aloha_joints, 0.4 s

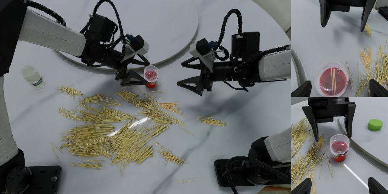R joints 4 89 31 8 -59 -44, 289 -146 92, 28 88 -40, 95 -31 -2, 79. L joints -29 117 65 -2 58 46, 311 -27 74, -14 -89 -43, -99 13 4, 79. Camera -86 2 561, 53 -4 -85, -4 -100 3
[-0.509, 2.044, 1.137, -0.026, 1.010, 0.808, 0.84, 0.067, 1.549, 0.534, 0.148, -1.023, -0.769, 0.84]

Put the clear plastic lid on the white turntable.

[-0.538, 2.082, 1.142, 0.077, 0.949, 0.740, 0.85, 0.067, 1.549, 0.534, 0.148, -1.023, -0.769, 0.85]
